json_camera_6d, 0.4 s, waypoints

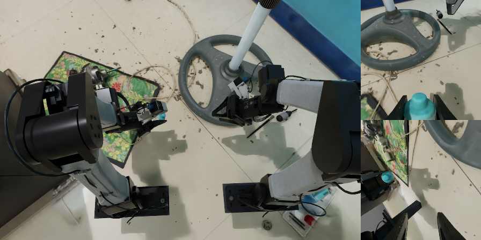R 125 -14 698, -72 19 67, 69 34 64, 40. L -64 -12 731, 78 -12 61, 32 92 -21, 37. Camera 846, 1 -27 -96
{"right": {"position": [0.125, -0.014, 0.698], "rotation": [0.105, -0.923, 0.371, 0.687, 0.337, 0.644], "gripper": 0.040}, "left": {"position": [-0.064, -0.012, 0.731], "rotation": [0.541, -0.361, -0.760, 0.316, 0.924, -0.214], "gripper": 0.037}}

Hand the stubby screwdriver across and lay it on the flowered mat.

{"right": {"position": [0.254, -0.044, 0.742], "rotation": [0.455, -0.815, 0.358, 0.781, 0.559, 0.280], "gripper": 0.040}, "left": {"position": [-0.119, -0.011, 0.768], "rotation": [0.408, -0.504, -0.762, 0.575, 0.789, -0.214], "gripper": 0.030}}
